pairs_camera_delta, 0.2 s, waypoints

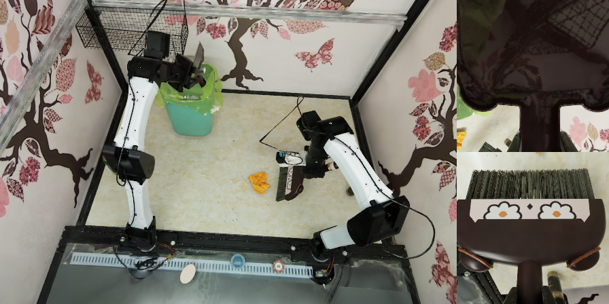R 269 72 870, 6 53 84, 21 -83 51, 21. L -103 -258 875, 59 -14 79, 40 -80 -45, 29. Camera 983, 2 -51 -86

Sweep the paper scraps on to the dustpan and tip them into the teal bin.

R: grip=-21 | L: position x=+4 y=+35 z=+3 rotation rx=+7.5 ry=-10.6 rz=+20.0 grip=-29
